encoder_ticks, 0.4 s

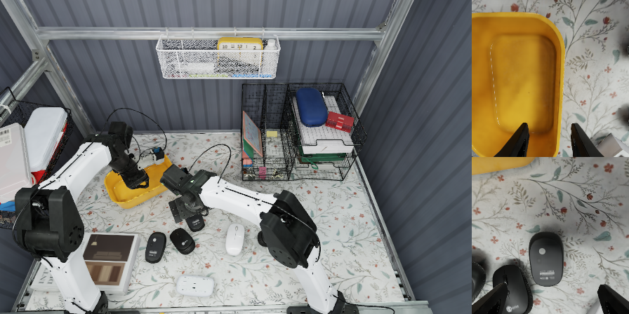R joints 54 121 102 -52 12 28, 314 66 101, 33 13 -94, 40 -92 1, 89. L joints -5 110 92 -60 7 52, 410 247 124, 21 -15 -97, -83 -56 -9, 44. Camera -118 -50 886, 63 -2 -77, -2 -100 1
2658,3429,3205,1457,2183,2369,89,1990,3296,3095,1368,2122,2638,44

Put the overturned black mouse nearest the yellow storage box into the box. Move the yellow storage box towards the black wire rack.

2650,3449,3149,1544,2171,2335,83,1990,3296,3086,1379,2124,2638,44
